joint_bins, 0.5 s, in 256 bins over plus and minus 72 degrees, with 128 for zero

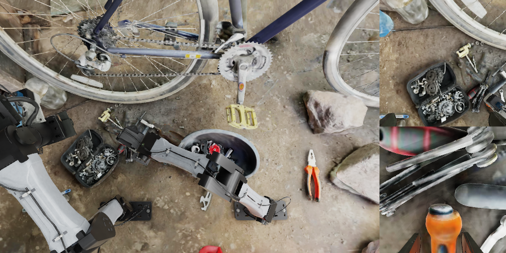R joints 63 133 107 -47 -1 -2, 228 201 25, 11 27 -96, 91 -42 -1, 43. L joints 34 77 98 -83 7 12, 243 405 306, 46 17 -87, 36 -93 0, 92. Camera 50 19 910, 31 -1 -95, -1 -100 1

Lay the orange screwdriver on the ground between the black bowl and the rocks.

128 126 128 129 129 128 0 128 128 128 128 128 128 255
